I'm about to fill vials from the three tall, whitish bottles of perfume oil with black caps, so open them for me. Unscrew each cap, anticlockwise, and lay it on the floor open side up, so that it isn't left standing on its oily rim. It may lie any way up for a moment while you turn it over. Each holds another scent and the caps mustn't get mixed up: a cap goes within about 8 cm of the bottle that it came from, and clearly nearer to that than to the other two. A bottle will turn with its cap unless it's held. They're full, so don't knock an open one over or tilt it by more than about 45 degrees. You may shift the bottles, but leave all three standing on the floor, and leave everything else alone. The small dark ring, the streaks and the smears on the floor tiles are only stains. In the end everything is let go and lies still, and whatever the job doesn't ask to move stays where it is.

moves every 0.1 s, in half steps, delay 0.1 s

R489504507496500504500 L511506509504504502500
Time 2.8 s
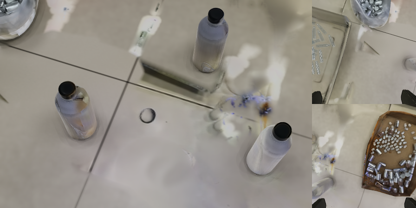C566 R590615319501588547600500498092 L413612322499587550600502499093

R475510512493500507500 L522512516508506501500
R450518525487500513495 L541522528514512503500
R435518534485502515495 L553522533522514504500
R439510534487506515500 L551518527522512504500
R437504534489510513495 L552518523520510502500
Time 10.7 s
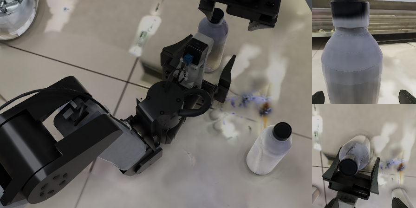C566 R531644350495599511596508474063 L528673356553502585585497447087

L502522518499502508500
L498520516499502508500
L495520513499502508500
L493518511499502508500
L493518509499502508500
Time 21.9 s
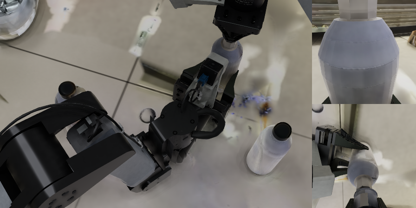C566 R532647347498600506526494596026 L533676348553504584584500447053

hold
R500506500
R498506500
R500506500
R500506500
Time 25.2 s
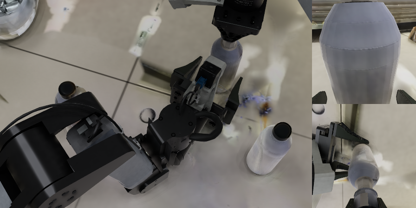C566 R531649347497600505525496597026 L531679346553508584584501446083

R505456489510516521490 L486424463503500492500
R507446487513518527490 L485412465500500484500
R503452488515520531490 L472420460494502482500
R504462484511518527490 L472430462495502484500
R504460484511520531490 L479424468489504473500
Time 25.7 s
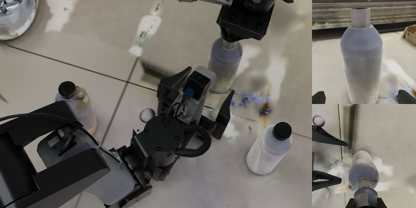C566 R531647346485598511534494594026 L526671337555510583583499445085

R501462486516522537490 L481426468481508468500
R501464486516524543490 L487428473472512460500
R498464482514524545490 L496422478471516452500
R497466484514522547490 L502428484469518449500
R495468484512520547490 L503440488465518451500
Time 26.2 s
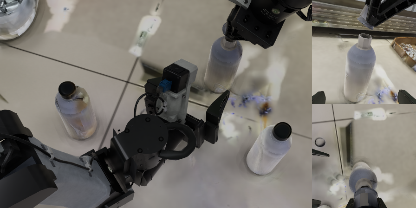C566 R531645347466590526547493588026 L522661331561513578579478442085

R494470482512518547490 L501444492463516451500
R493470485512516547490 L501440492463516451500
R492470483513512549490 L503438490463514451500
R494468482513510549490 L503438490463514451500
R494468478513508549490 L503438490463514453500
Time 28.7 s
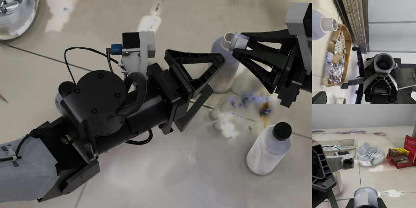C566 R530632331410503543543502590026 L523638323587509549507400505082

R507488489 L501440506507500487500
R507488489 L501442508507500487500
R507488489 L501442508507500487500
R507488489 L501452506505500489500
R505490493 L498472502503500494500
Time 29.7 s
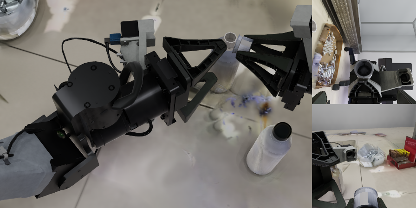C566 R530630329410501543543502590026 L523630323587502549501400503082

hold
L505500506
L507498509
L518498516
L526506522
L533520525496500504495
L530536523495500509495
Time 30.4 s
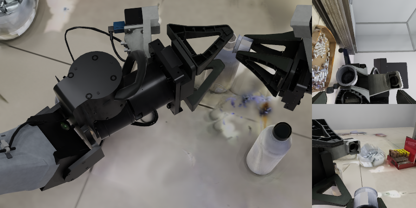C566 R530630329410501543543502590026 L525625326587497549497400499081

L526542520493500509500
L521536514495502509500
L521534512495500507491
L521536512495500507491
L523538512495500507500
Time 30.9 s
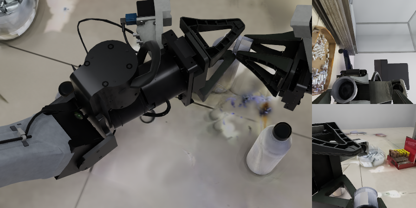C566 R530630329410501543543502590026 L529625329587498549498400500071

L519536508495500507500
L517536506495500507495
L517534506495500507495
L515536505495500507500
L512534503495500507500
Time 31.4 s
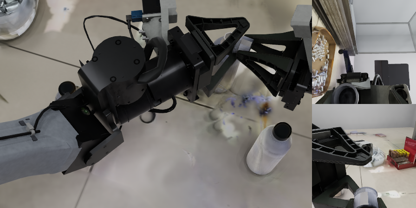C566 R531630329410501543543502590026 L531625330587498549498400500064

L512534501495500507500
L512534501495500507500
L512534501495500507500
L506530503495500507500
L504520502
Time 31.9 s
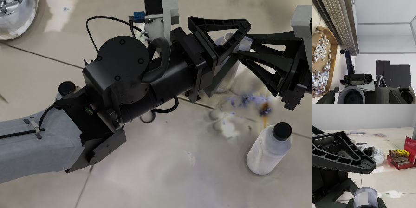C566 R531630329410501543543502590026 L531628331587500549500400501064

L502508500
hold
hold
L502502500500500500460
L502502500500500500460
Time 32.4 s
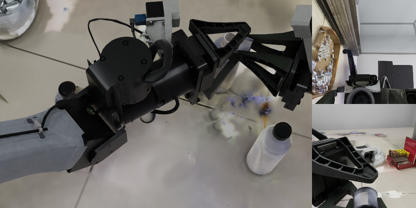C566 R531630329410501543543502590026 L532630331587502549501400503054

L500500500500500500460
L500498498500500500473
L500498498502500500475
L500498498502500500475
L500498498500500500475
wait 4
R502500500500500500522
R502500500500500500522
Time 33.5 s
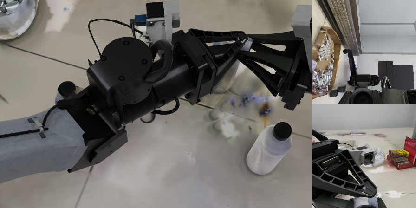C566 R531630329410501543543502590027 L532630331587502549501400503026

R502500500500500500517
hold
R512500495 L494498505
R521500490 L490500505
R533496489496506500500 L487510507505498508490
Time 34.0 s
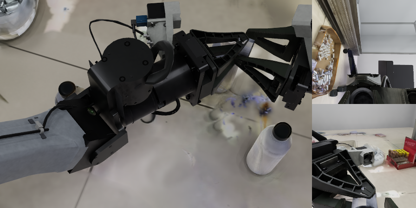C566 R531630329410501543543502590046 L532630331587502548501400503026

R539494486490508501500 L480520506507496513490
R530488495484516500505 L482536502514496525490
R521488506478520498505 L480550502519494532490
R510486517473526494500 L480560500524494540490
R505474530477532490500 L480568498526494546490
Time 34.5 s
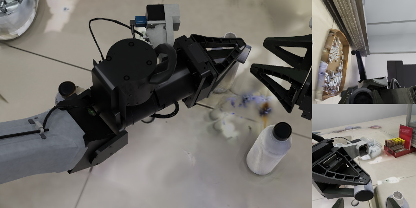C566 R537632327414511549550517585051 L531635331586510550513401498026

R501466530481532488500 L480568496529496548490
R498468526481532486500 L481568494531498549490
R502476520478532484500 L481568494533500549490
R505480516476530484500 L481570494533502549490
R509480509476530484500 L480574496531504551490
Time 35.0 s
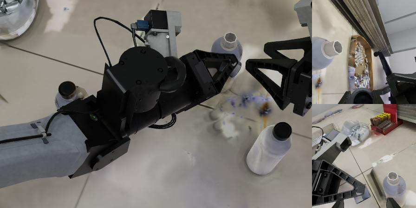C566 R537635328426534557567531568051 L529644331581524554539410482026

R509480505476530482500 L480580496529506553490
R510482497476528482505 L478582498529506553490
R514480495476528482505 L478584498529508553490
R517482490476528480500 L476582498527510554490
R517482488476526480500 L476582498527512556490
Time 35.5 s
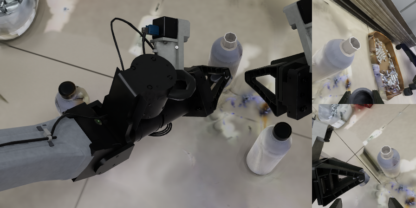C566 R539639323442560554581535548055 L527653331574536557561429465026

R517484488476526480500 L476578498527514554490
R517488488474526480500 L476574500527514554490
R517492488472526481500 L476572502527516552490
R519492486472528481500 L478570502527518552490
R519490486472528481500 L478568504527520552490
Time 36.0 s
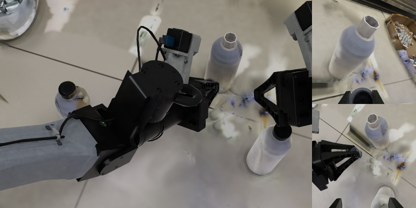C566 R543640315460581543591531528055 L524664331567548557575457449026

R517488488474528480500 L479566508527520550490
R515486493474530480500 L481566514527520548490
R513488493474530480500 L484570520526520546490
R510488497476530482500 L490568521520516536490
R506488501483528486500 L496558520517512527490
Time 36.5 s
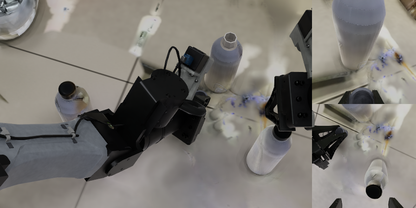C566 R546641308479595524598520507055 L522676331559558557575487435026

R505488506487524487500 L498542522512508517490
R501488510493518493500 L498528520509506511490
R499490510493516493500 L500522520507502505490
R497492508491516493500 L500520522506500503490
R495492509491516491500 L498524520
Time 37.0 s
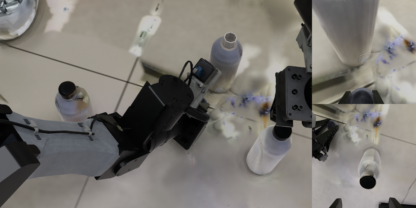C566 R548641307489598514599512493055 L523683332557560556571497430026

R495494509493516493500 L496526518
R495494509495514492500 L496522518
R497494508489518491505 L494520519
R495496509485522487505 L494518519
R493498511487522489500 L494514517
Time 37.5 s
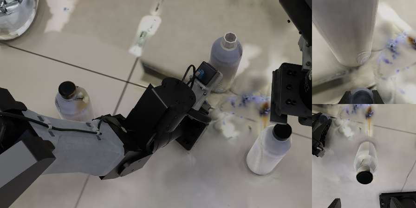C566 R548641305496600504598505483059 L524686333557560556571498430026

R493498513493520491500 L491512515
R493494513499514494500 L491512515
R493492513502508496500 L491512515
R495492511 L491512515
R495494511 L491512511
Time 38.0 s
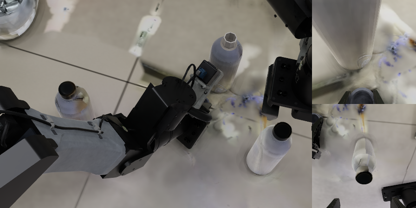C566 R548641306500600498597500474060 L524686334557559557571499430026

R495494511 L490512505
R495494511 L492512501
R497496508 L494512499
R499498506 L494512499
L494512499
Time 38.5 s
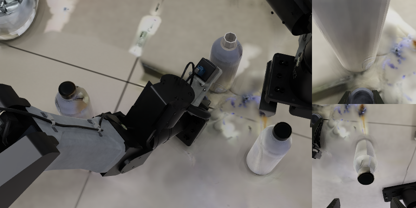C566 R547641307500600499596499474060 L524686335557558558572499430026

L494512499
L494510499
L494510499
L494510499
L494510499
L494510499
L494510497498500502521
L494510497498500502521
L494508497498500502517
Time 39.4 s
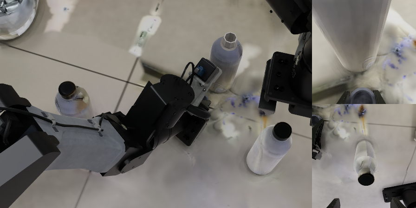C566 R547641307501600499596499473060 L523687336557559558572499431037

L499496494
L497488490
L493482485
L479464468500500498507
L469446453502498498507
L476432436511498491516
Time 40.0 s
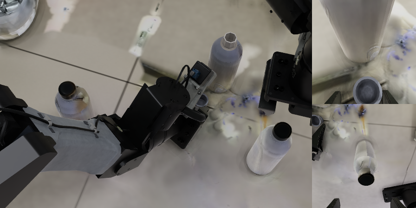C566 R547641307501600499596499473060 L519688334554561558573500431050

L488418433519496484513
L506416441520498482506
L521406446528494475510
L531400443533492471510
L529410443530492473505
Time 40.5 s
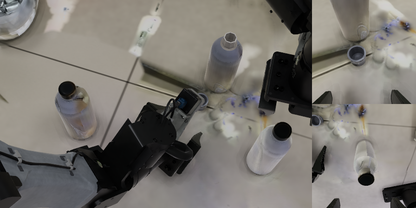C566 R547641307501600499596499473060 L515683321555555564573505432072

L535410446528490473507
L542406452527488469507
L547404447527490469500
L545412444525490469505
L547418443521490472505
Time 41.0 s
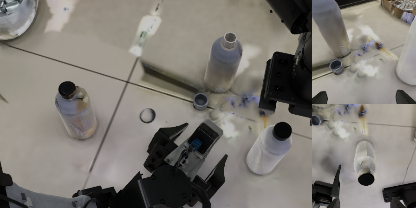C566 R547641307501600499596499473060 L523672309559536573576508435082

L547426443520490474500
L539440464514492479500
L537438468512492477500
L537438468510494475500
L540440460508498475500
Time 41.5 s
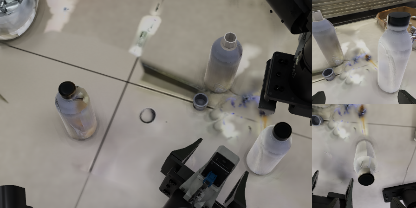C566 R547641307501600499596499473060 L528666300558523578579508439085

L539442462508498477500
L533446469506498479500
L532450475504498482500
L528450477504500482505
L528450475504500482505
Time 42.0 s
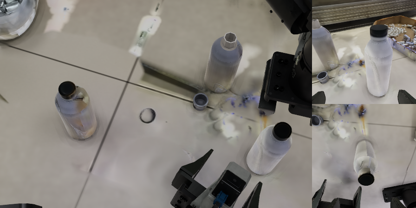C566 R547641307501600499596499473060 L532663295557518580581506441086

L530452473504502482500
L531454471504502484500
L528454475502502484500
L524456480502502484500
L523458484502504484500
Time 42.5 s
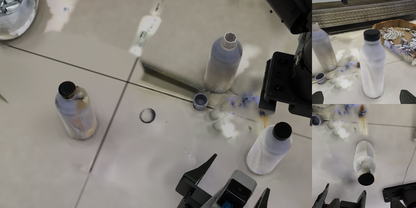C566 R547641307501600499596499473060 L533662293557515581581505442089

L523458484503504486500
L523460484501504486500
L523462484501504486500
L517466486501504488500
L509476493501502492500
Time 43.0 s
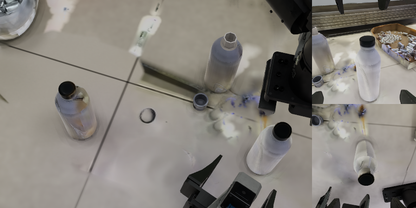C566 R547641307501600499596499473060 L535659291558513581581503442089

L506484497
L504486498
L502488498
L500492498
L500492500
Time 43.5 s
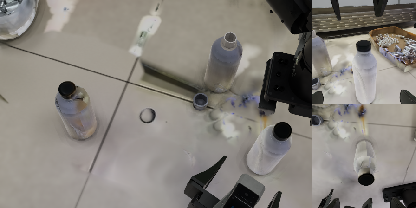C566 R547641307501600499596499473060 L536658291558511580581501441089

L500492500
L500492500
L500492500
L500492500
L500494500
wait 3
R500502500500504500500 L505506506500502498500
R500504500502508500500 L511512511
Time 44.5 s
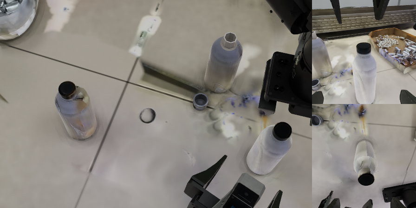C566 R547641307501600499596499473060 L536657291559510580581501441089

R500512498502520500500 L524536524500504498500
R499518494500530500500 L535566535502506500500
R503530490500538500500 L534602545503506508500
R505536485498540500500 L528618546505504514500
R506530483498534500500 L523598532505504512500
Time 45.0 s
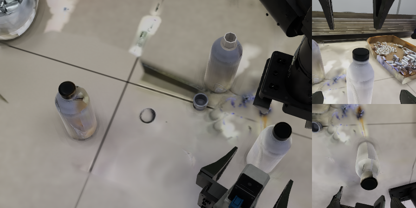C566 R547644308501600499592499462060 L541660295559503581581494441089

R507528485500534500500 L523582530505504512500
R505528485500530500500 L519570528503502512500
R504530484500528500500 L517568531503500512500
R505522485500522500500 L508562525501500512500
R507518485500520500492 L508558523501502512500
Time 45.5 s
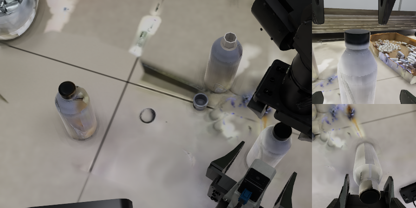C566 R547649307501600498584498446060 L546668300559501581581496442089

R507518487500518500492 L506552522499502512500
R507518487500516500500 L508552523499504512500
R505518489500514500500 L506554522499504512500
R505516489500512500500 L506558520497504512500
R507516489500512500500 L506560520497502514500
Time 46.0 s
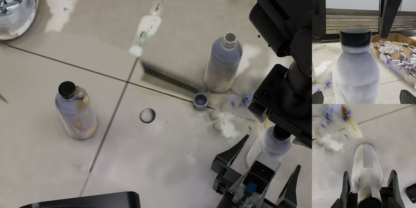C566 R547652307501600498579498439053 L548669303558500581581496442089

R507518487500510500500 L506558520497502512500
R507514487500508500500 L502558516497502512500
R507508487500506500500 L497558512497504514500
R505504489 L497556510497504514500
R505504489 L497556508497504514500
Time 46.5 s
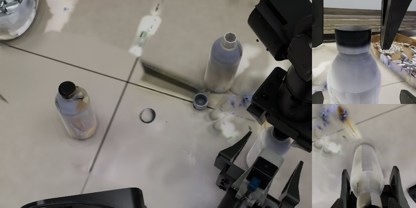C566 R547654307502600498577497437053 L550669305558499581581496442089

R505504489 L495556509497502514500
R505504489 L495556509497502514500
R505502491 L495546507497502512500
R502500496 L496526504499502506500
L498510500
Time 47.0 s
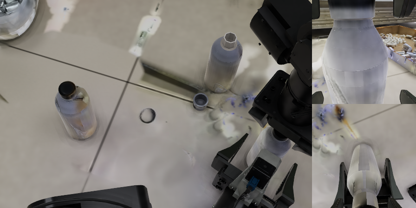C566 R548654305501600498576498436053 L549675306559504581581500441089

L498506500
L498504500
hold
hold
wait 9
R500500500500500500460 L498502498500500500460
